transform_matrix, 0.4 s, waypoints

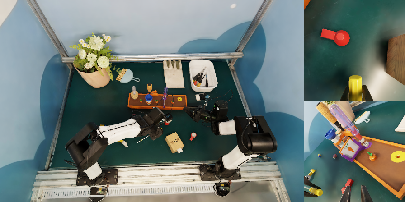R 326 -168 101, 50 82 -27, 61 -55 -57, 16. L 227 -7 53, 22 -39 -90, -88 -48 -1, 15. Camera -88 44 935, 49 -2 -87, -3 -100 1
right matrix: 0.619 0.607 0.499 0.326 -0.121 -0.554 0.824 -0.168 0.776 -0.570 -0.270 0.101; gripper: 0.016
left matrix: 0.427 -0.877 0.219 0.227 -0.788 -0.480 -0.385 -0.007 0.443 -0.008 -0.896 0.053; gripper: 0.015

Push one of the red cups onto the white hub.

right matrix: 0.618 0.608 0.499 0.326 -0.120 -0.554 0.824 -0.168 0.777 -0.569 -0.269 0.101
left matrix: 0.432 -0.876 0.214 0.228 -0.791 -0.482 -0.377 -0.007 0.434 -0.007 -0.901 0.027; gripper: 0.000
